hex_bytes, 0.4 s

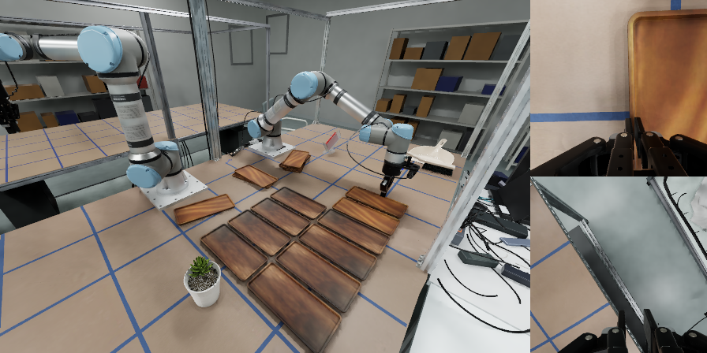R -967 243 790, -1 100 -1, -27 1 96, 22. L 556 564 819, 0 100 0, -69 0 -72, 6. Camera 592, 0 50 87, 100 0 0

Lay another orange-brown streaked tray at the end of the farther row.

800800800800800800BEF8047FD7CB80F7FC7FEC04
